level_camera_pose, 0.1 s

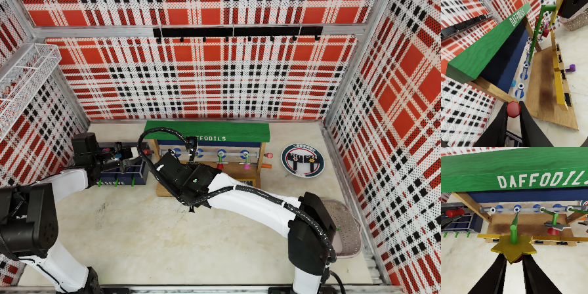R -93 648 447, -5 64 77, 100 8 0, 24. L -263 681 545, 86 22 46, 26 60 -76, 19. Camera 877, -1 77 64, 100 1 0
R477662362495564577600508500024 L434670386586522546526560424019

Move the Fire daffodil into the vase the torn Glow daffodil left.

R476662364494564577600508500000 L434670386586521546526560424000
